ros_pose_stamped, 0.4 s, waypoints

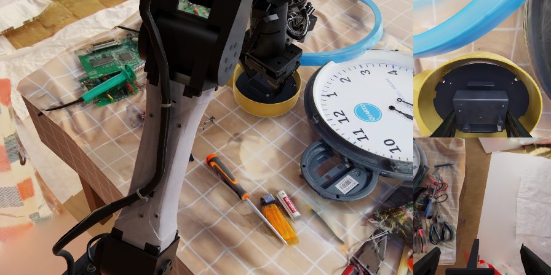R 272 -279 314, 49 -1 -87, -1 -100 0, 92. L 433 333 43, 11 -1 -99, -9 -100 0, 52. Camera -135 -2 687, 49 40 -78, 64 -77 0
right_pose: {position: {x: 0.2717, y: -0.2792, z: 0.3140}, orientation: {x: 0.967, y: -0.006, z: 0.253, w: 0.002}}
right_gripper: {position: 0.0918}
left_pose: {position: {x: 0.4332, y: 0.3333, z: 0.0428}, orientation: {x: 0.997, y: -0.046, z: 0.054, w: 0.001}}
left_gripper: {position: 0.0519}

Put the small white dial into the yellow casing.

right_pose: {position: {x: 0.2719, y: -0.2791, z: 0.3142}, orientation: {x: 0.967, y: -0.006, z: 0.253, w: 0.002}}
left_pose: {position: {x: 0.4371, y: 0.3326, z: 0.0392}, orientation: {x: 0.999, y: -0.046, z: 0.021, w: 0.006}}
left_gripper: {position: 0.0414}
